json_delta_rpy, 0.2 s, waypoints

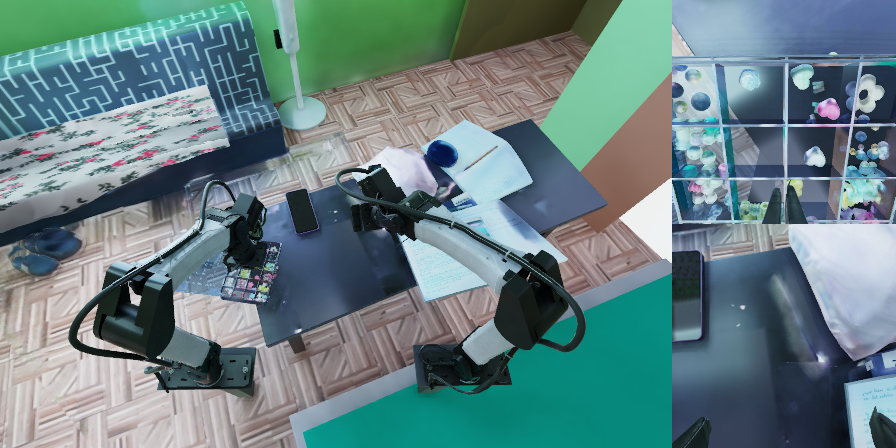R 343 -99 172, 57 11 -81, 19 -98 1, 92. L 255 223 67, 10 -1 -99, -16 -99 0, 2. Camera -140 1 926, 51 0 -86, -1 -100 0

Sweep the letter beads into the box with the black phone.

{"right": {"position": {"x": 7.6, "y": 24.2, "z": -16.1}, "rotation": {"roll": -0.1, "pitch": -0.7, "yaw": -0.7}}, "left": {"position": {"x": 11.0, "y": 27.8, "z": 8.7}, "rotation": {"roll": -0.2, "pitch": -3.7, "yaw": 6.3}, "grip": 0.00}}
